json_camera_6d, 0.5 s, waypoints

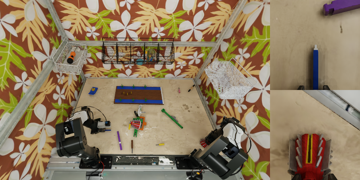R 490 342 770, -2 64 77, -84 40 -36, 32. L -231 293 860, 48 54 70, 3 78 -62, 23. Camera 874, 1 -63 -78
{"right": {"position": [0.490, 0.342, 0.770], "rotation": [0.540, 0.657, -0.527, -0.842, 0.404, -0.358], "gripper": 0.032}, "left": {"position": [-0.231, 0.293, 0.860], "rotation": [0.877, -0.322, -0.355, 0.034, 0.780, -0.625], "gripper": 0.023}}

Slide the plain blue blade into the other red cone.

{"right": {"position": [0.494, 0.339, 0.773], "rotation": [0.526, 0.668, -0.526, -0.850, 0.407, -0.335], "gripper": 0.032}, "left": {"position": [-0.229, 0.298, 0.867], "rotation": [0.875, -0.324, -0.359, 0.031, 0.779, -0.626], "gripper": 0.024}}
